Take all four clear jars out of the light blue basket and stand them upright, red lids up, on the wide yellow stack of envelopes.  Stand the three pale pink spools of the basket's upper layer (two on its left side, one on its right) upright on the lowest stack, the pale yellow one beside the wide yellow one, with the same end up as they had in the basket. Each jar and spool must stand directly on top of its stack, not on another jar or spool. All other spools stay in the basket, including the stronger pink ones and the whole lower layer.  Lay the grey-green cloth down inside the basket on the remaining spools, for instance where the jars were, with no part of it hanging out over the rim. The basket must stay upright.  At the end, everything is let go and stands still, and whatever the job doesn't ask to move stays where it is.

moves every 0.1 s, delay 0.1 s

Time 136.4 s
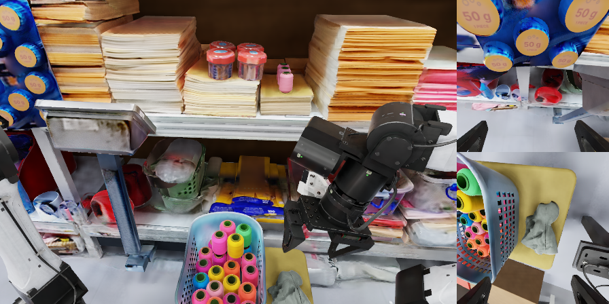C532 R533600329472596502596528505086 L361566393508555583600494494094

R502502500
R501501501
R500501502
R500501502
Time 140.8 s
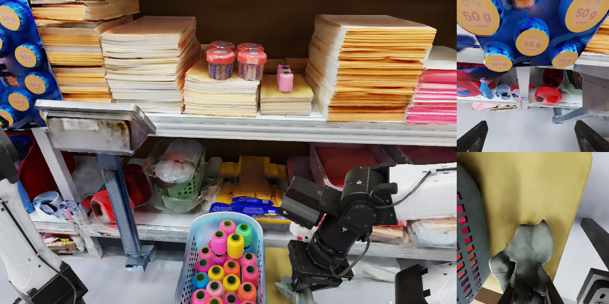C532 R533623328476597500597524505028 L361566393508555583600494494094

R512433496498499497490
R510435496498499497490
R502448496499495498490
R493459497500491498490
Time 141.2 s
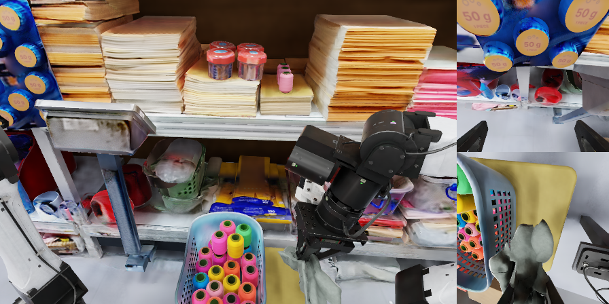C532 R532598329473596502596527505028 L361566393508555583600494494094

R478474495501483496490
R464481493502475495490
R454487491502469495490
R450492492503467495490
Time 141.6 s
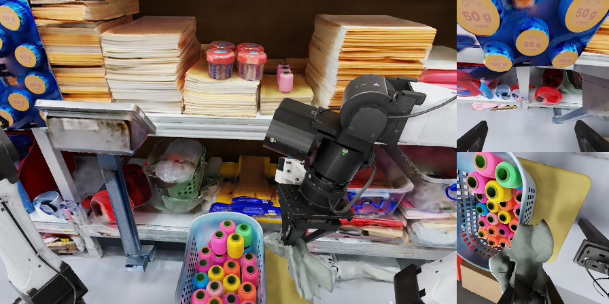C532 R523592328476597499595523521028 L361566393508555583600494494094

R449495492503466495490
R449498491503466495490
R451504492502469496490
R454509494502472497490
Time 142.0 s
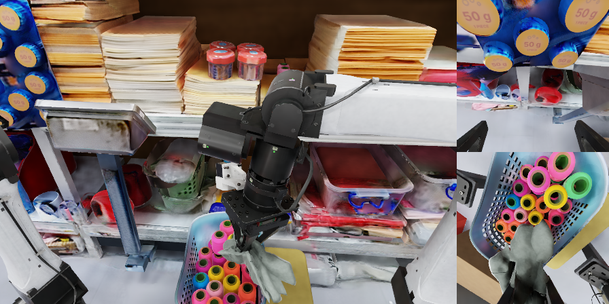C532 R501592326483598494582517555028 L361566393508555583600494494094

R464518496502479498490
R471525497501485499490
R483528498501491499490
R490530499500495500490
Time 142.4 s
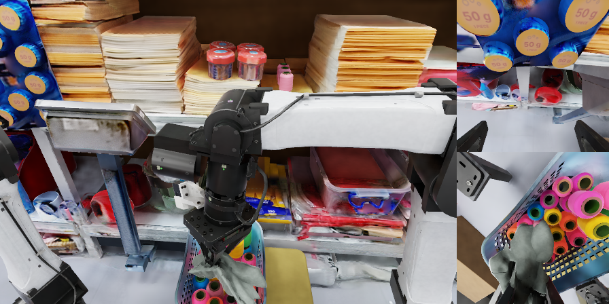C532 R493598325488599493573514567028 L361566393508555583600494494094

R496532500
R497531500
R497527500500498500490
R498525499
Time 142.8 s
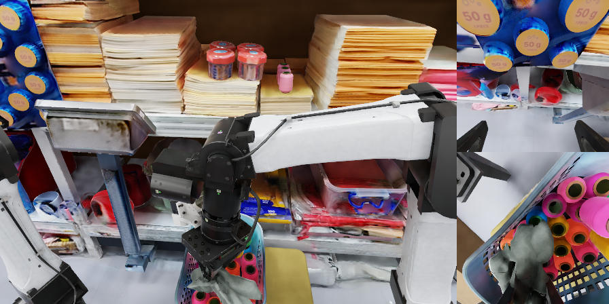C532 R492608325488599493572513568028 L361566393508555583600494494094

R502520498499498498490
R505517496498498497490
R504511496497498497490
R504508496497499497490
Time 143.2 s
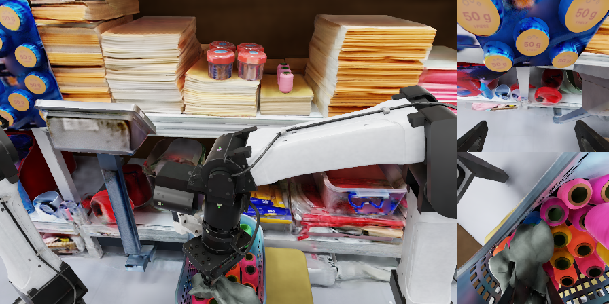C532 R491613325488599495572513569028 L361566393508555583600494494094

R504506496497499497490
R505506496497499497490
R505506496497499497490
R505506496497499497490
R505505496498499497490
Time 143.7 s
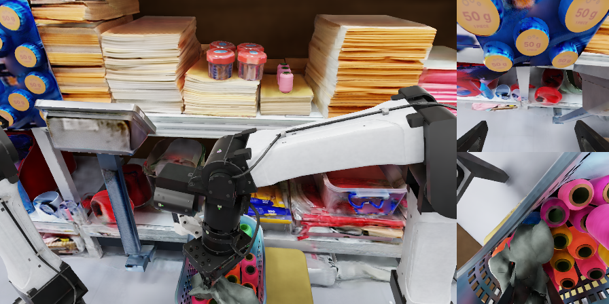C532 R491614325488599495571513569028 L361566393508555583600494494094

R505505496498499497490
R504504497498499497490
R504504497498499497490
R504503497498499497490
R504503497498499497490
R504503497498500497490
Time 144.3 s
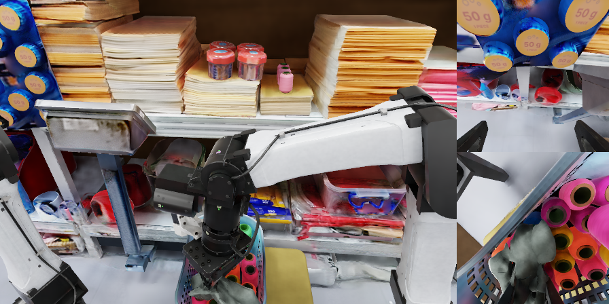C532 R491614325488599494571513569028 L361566393508555583600494494094

R504503497498500497490
R504503497498500497490
R504503497498500497490
R504503497498500497490
R504503497499500497490
R505503497499500497540
R505503497499500497540
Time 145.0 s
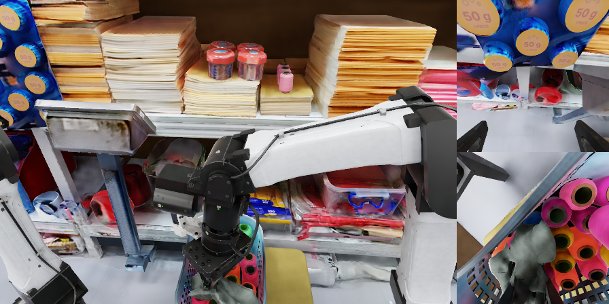C532 R491614325488599494571513569031 L361566393508555583600494494094

R506503497499500496540
R504497499500500499529
R504487501501500499524
R504479502502500499511
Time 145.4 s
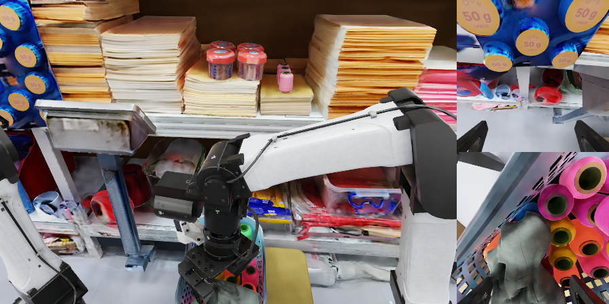C532 R495617323496599489571511569093 L361566393508555583600494494094

R500461503503500502500
R496445505503500506500
R494434505505500513500
R497429505506500519500
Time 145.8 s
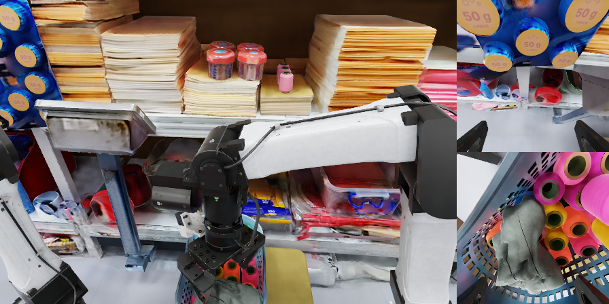C532 R496609323498599488572509569094 L361566393508555583600494494094

R506432504507500524500
R510433503507501529500
R512448504507501527500
R512465504506501521500
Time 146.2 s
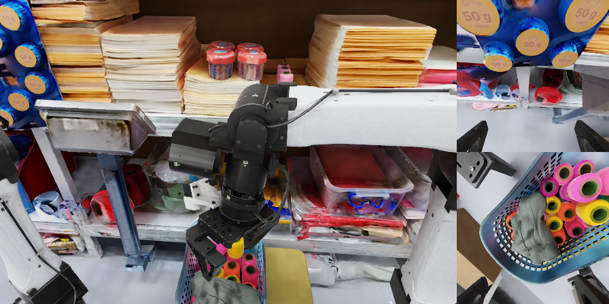C532 R500593321483598491569519570094 L361566393508555583600494494094

R501479506506501515500
R492484508505501513500
R487484509505501512500
R487482509505501512500
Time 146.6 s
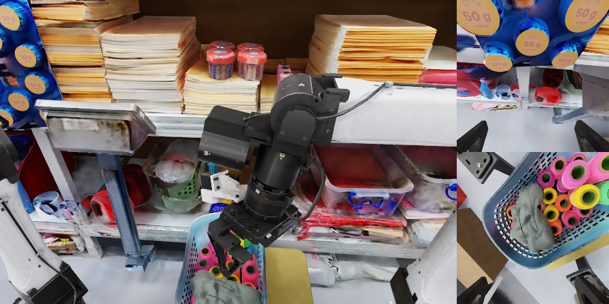C532 R505591320478597491568522570094 L361566393508555583600494494094

R488482509505502512500
R488482509505502512500
R490482509505502511500
R493486507504502508500
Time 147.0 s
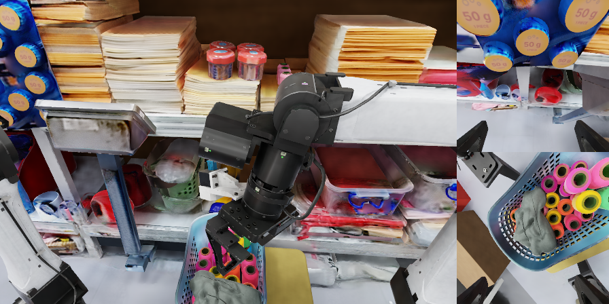C532 R504589321473596492567524571094 L361566393508555583600494494094

R495492505503501505500
R496496504502501502500
R497498503
R499498502
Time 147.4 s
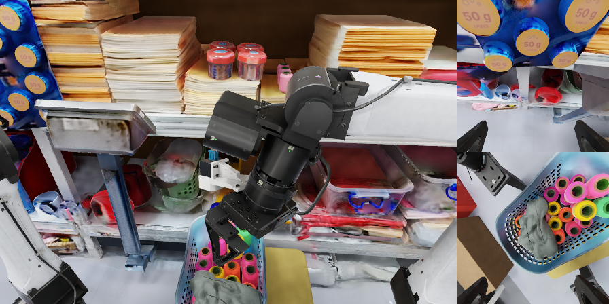C532 R502587322468595495566526571094 L361566393508555583600494494094

hold
hold
hold
hold
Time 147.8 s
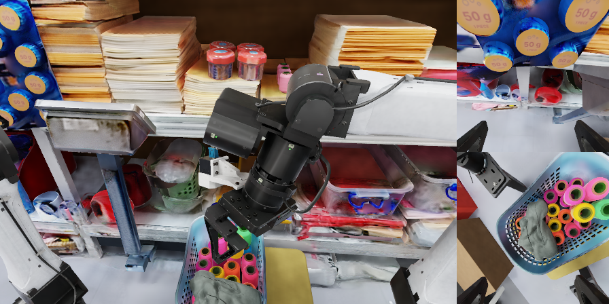C532 R502586322467594495566526571094 L361566393508555583600494494094

hold
hold
hold
hold
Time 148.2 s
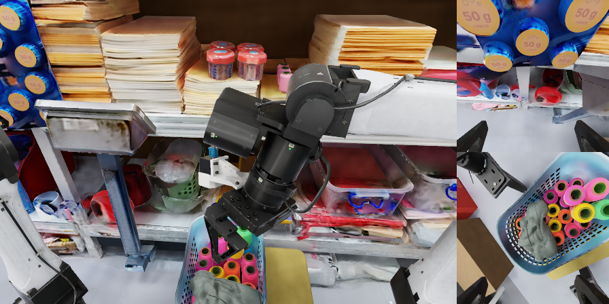C532 R502586322467594495566526571094 L361566393508555583600494494094

hold
R501502499
hold
R501502499
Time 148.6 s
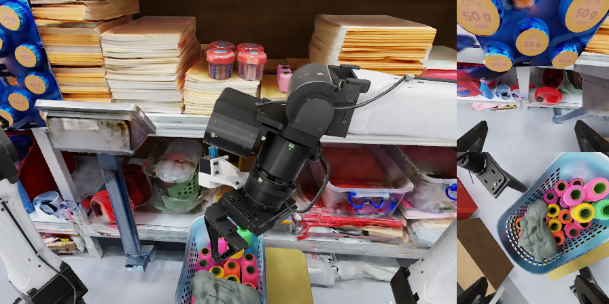C532 R502586322467594496566526571094 L361566393508555583600494494094

hold
hold
hold
hold
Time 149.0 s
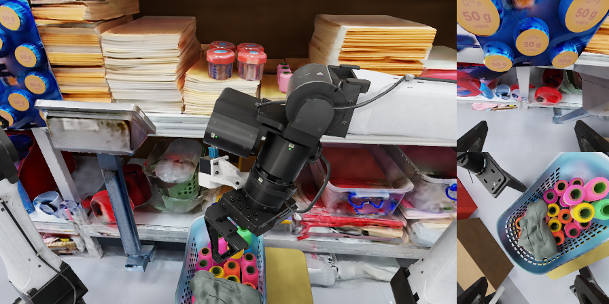C532 R502586322467594495566526571094 L361566393508555583600494494094

done
